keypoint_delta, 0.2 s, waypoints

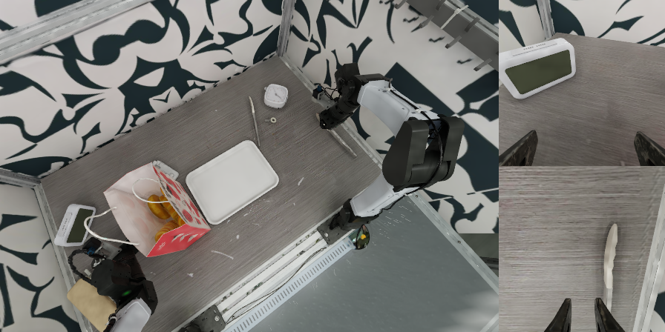R 287 679 393, -8 99 11, 82 0 57, 25. L -427 682 -7, -66 40 64, 69 -3 72, 92. Camera 750, 0 95 32, 100 0 0

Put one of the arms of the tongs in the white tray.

R531506496495500489508500502
